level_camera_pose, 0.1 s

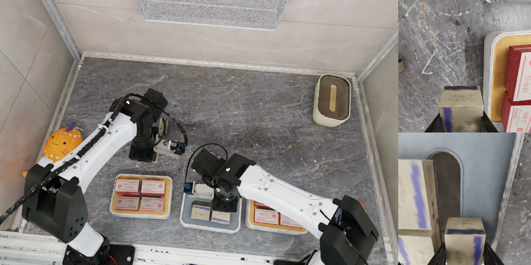R 87 827 198, 0 100 0, 14 0 99, 41. L -134 788 321, 1 100 1, -10 1 -100, 36. Camera 917, 2 89 45, 100 -2 0
R522707300500600500514500599041 L466697330501600501490501400036

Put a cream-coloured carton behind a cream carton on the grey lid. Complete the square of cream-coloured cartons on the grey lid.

R523701299501600499514501599041 L466697330501600501490501400020
